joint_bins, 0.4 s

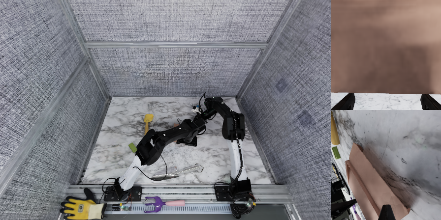R joints 6 145 123 -80 -48 -15, 431 -129 45, -22 73 -65, 17 -63 -76, 0. L joints -55 131 110 -64 -7 -45, 284 -63 40, 15 0 -99, -16 -99 -2, 78. Camera -124 72 881, 64 0 -77, 0 -100 0

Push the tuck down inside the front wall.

129 122 127 129 135 136 0 134 124 141 112 131 135 172
